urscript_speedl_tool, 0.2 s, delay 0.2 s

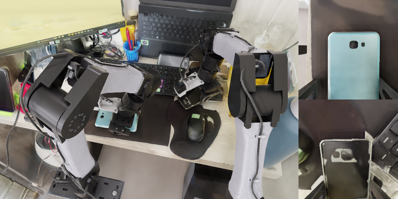R 175 685 482, -13 99 -8, -45 1 89, 67. L -107 697 381, -39 92 8, 16 -2 99, 91. Camera 715, 0 83 55, 100 0 0

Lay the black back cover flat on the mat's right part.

speedl(in_tool([0.007, -0.017, -0.025, 0.06, 0.02, 0.03]), a=5) # right
rq_move(102) # right
speedl(in_tool([0.000, 0.025, 0.000, 0.00, 0.00, 0.00]), a=5) # left
rq_move(0) # left
